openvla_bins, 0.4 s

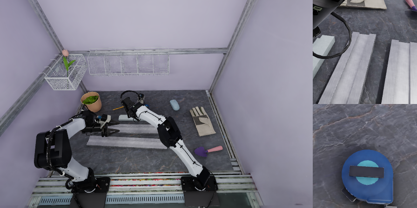R -106 33 994, 19 -11 98, 97 20 -16, 80. L -239 142 816, 96 3 29, 17 75 -64, 51. Camera 877, 0 -63 -77

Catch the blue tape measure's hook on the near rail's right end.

132 127 156 128 128 128 216 128 128 128 128 128 128 141
